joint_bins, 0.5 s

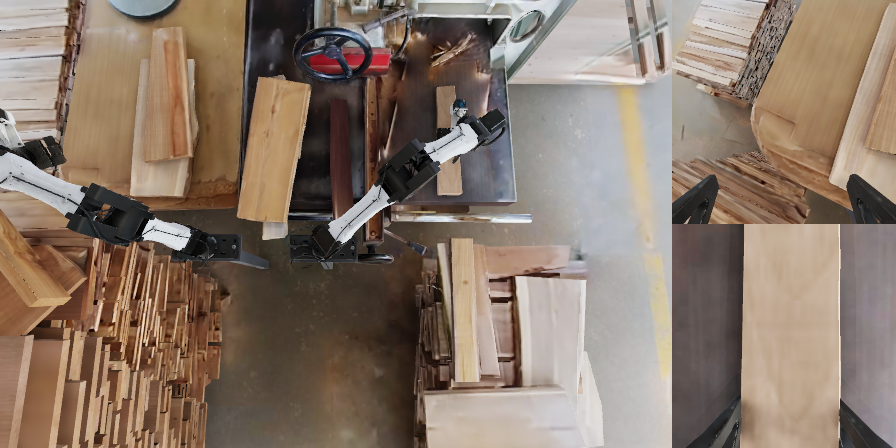R joints -55 141 117 -52 -20 -51, 356 -576 20, 41 2 -91, -1 -100 -2, 64. L joints 67 93 95 -61 18 41, 202 526 260, 47 34 -82, 39 -91 -15, 95. Camera -112 -217 1087, 17 0 -98, 1 -100 0

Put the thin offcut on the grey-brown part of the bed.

128 128 128 128 129 128 254 128 128 128 128 128 128 255
